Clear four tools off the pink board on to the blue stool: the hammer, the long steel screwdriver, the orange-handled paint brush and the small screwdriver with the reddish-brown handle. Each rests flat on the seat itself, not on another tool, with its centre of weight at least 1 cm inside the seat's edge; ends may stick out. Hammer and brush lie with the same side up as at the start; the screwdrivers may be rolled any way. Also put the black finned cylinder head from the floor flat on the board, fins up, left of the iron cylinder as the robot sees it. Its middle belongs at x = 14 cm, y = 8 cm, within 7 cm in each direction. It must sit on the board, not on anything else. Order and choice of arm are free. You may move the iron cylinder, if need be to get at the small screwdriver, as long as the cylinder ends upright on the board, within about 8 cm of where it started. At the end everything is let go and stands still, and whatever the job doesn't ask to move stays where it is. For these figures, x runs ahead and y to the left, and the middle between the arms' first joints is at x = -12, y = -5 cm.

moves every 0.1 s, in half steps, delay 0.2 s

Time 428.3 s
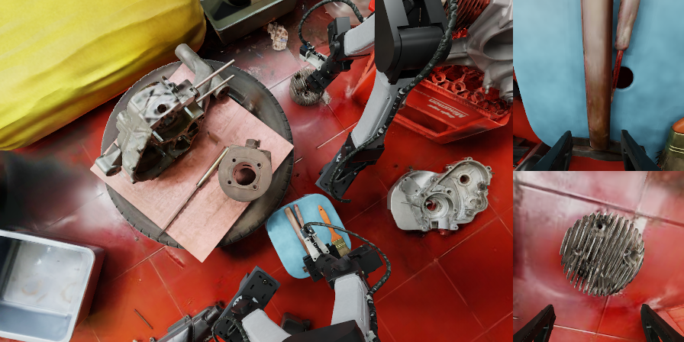C583 R556714357487598512571501571082 L543711210482598507587512547047

L504522505501500502486
L501514502501500502492
L501510502
L498510501
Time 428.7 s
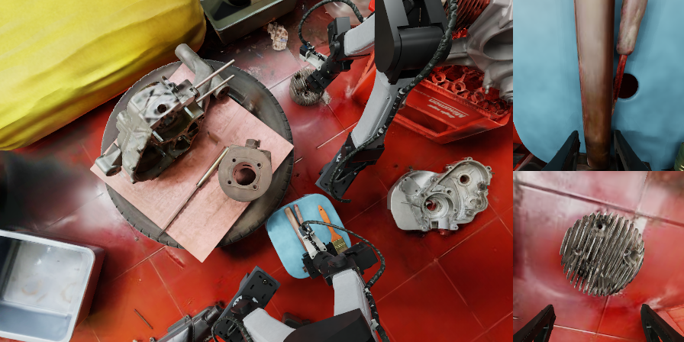C583 R556714357487598512571501571082 L543715211483598507587512547034

L498510501
L497508500500500503466
L498504501501500502466
L501502502501500502478
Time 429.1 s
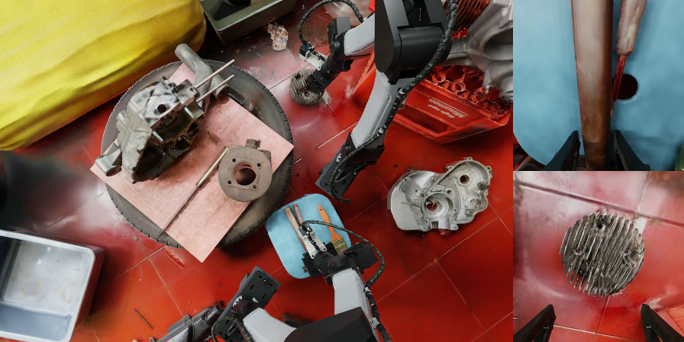C583 R556714357487598512571501571082 L543715211483598507587512547034

L501500502501500502478
L501500502501500502478
hold
hold
L500496503
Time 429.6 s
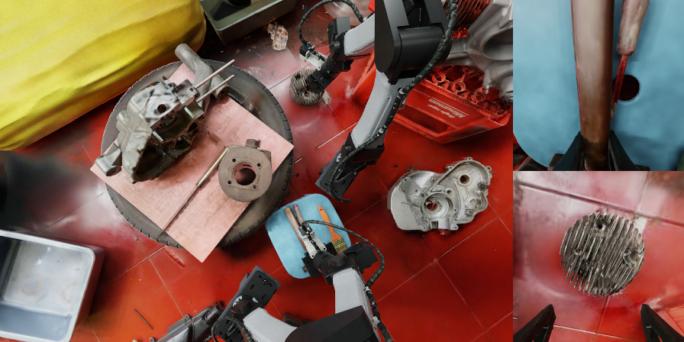C583 R556714357487598512571501571082 L543716211482598507587513547023

L500490503
L494484499502504499490
L489478495502508499490
L479476488502514499490
L468474483502520499490
L470478482502524499490
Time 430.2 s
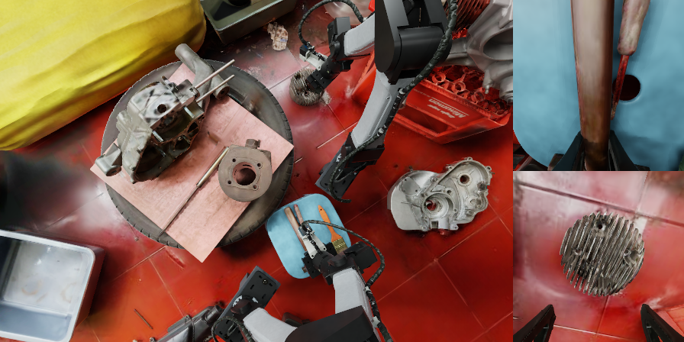C583 R556714357487598512571501571082 L542715211481598507588513546023

L474484484503526498490
L485492489504522495490
L489496495505518494490
L500498503505514494490
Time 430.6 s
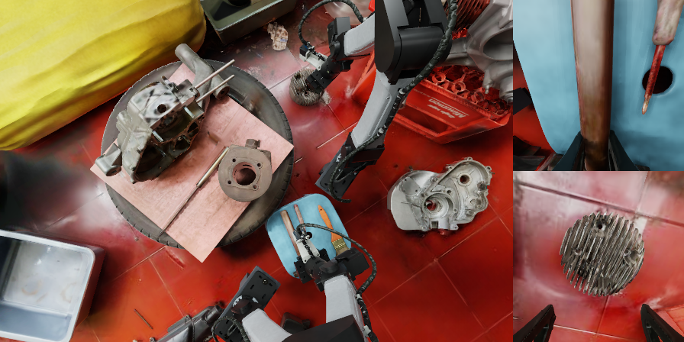C583 R556714357487598512571501571082 L536715207480598507591516538023

L509500506507510493490
L508502504505508494490
L508504504504506495490
L507504503504506495490
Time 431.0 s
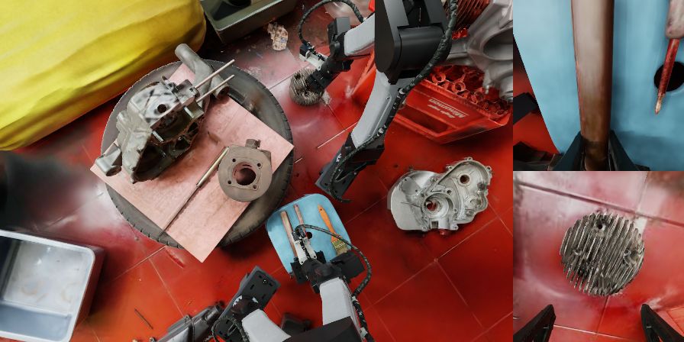C583 R556714357487598512571501571082 L535715206481598508593515534023

L504504502502506496490
L504504502502506496514
L504504502502506496514
L504504502502506496513
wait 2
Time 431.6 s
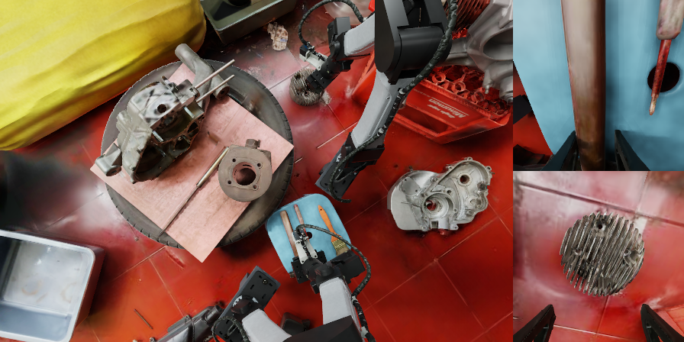C583 R556714357487598512571501571082 L536716207483598510594513533035

hold
hold
hold
L498488497
